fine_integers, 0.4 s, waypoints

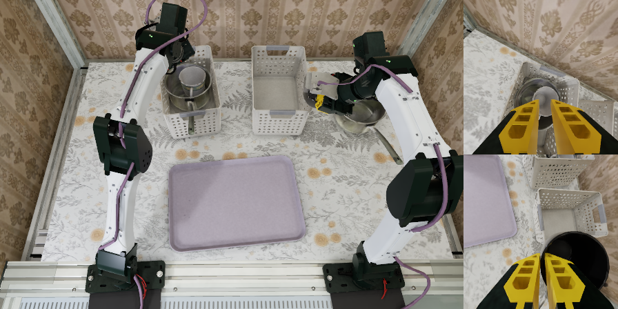R 393 -197 226, 31 46 -83, 95 -13 28, 6. L 583 194 209, 66 8 -75, 41 -87 27, 17. Camera -161 28 956, 48 0 -88, 0 -100 0
39271,-19717,22630,-21056,-19746,-8524,638,58281,19421,20903,27410,7506,10670,1654

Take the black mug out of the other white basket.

34614,-23116,22180,-20677,-20016,-8859,0,58294,19406,20896,27397,7500,10676,1569
